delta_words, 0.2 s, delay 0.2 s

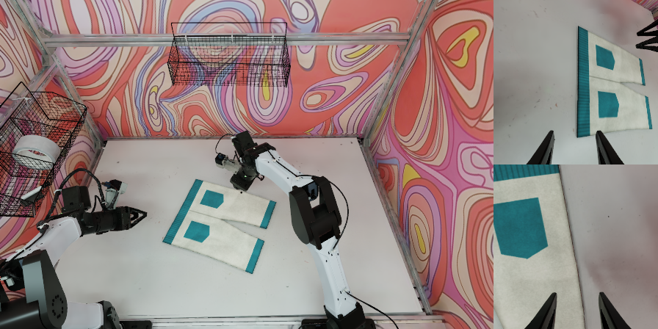R -28 814 587, -29 92 27, 47 -11 88, 39. L -342 778 434, 57 64 52, 81 -52 -25, 40. Camera 887, 0 77 63, 100 0 0

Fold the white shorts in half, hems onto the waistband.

R right 13 down 19 near 6 tipnear 1 ccw 7 tipright 3 open 1 L tipaway 0 open 1
